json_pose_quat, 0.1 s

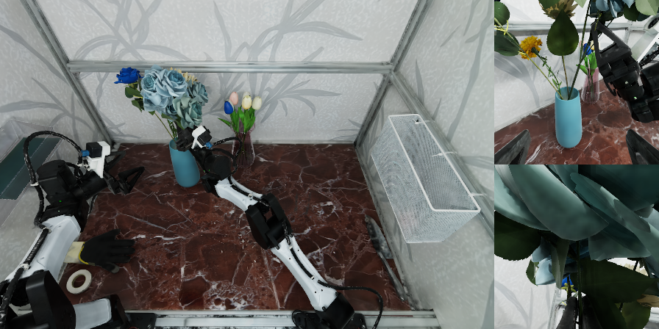R 485 143 380, 36 48 80, 71 -70 10, 3. L 378 282 299, 76 -64 -10, -65 -76 2, 95. Camera -115 -63 885, 64 0 -77, 0 -100 0
{"right": {"position": [0.485, 0.143, 0.380], "rotation": [0.351, -0.270, -0.163, -0.882], "gripper": 0.003}, "left": {"position": [0.378, 0.282, 0.299], "rotation": [0.238, 0.698, -0.248, 0.629], "gripper": 0.095}}

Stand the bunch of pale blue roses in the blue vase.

{"right": {"position": [0.495, 0.160, 0.327], "rotation": [0.341, -0.305, -0.167, -0.873], "gripper": 0.000}}
